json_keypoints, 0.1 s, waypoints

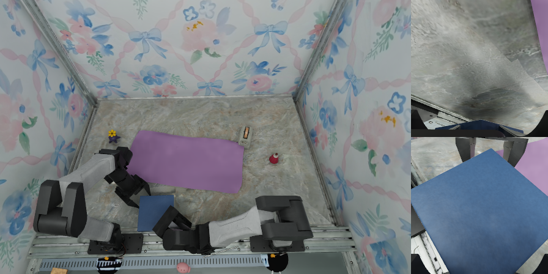R 51 90 34, 49 64 -59, 82 -58 6, 49. L 139 199 59, -26 -30 -92, 76 -65 0, 52. Camera -132 -47 922, 56 1 -83, -1 -100 -1
{"right": {"points": [-8.3, 13.0, 104.6, 22.6, 109.5, 31.6, 78.9, 69.6, 35.5]}, "left": {"points": [169.8, 235.1, 169.0, 166.6, 175.2, 58.9, 111.8, 222.5, 58.6]}}

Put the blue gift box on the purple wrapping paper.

{"right": {"points": [31.8, 17.8, 159.0, 62.8, 119.1, 93.0, 119.0, 79.2, 94.1]}, "left": {"points": [192.0, 225.8, 198.0, 186.3, 165.0, 88.6, 131.8, 212.3, 88.9]}}
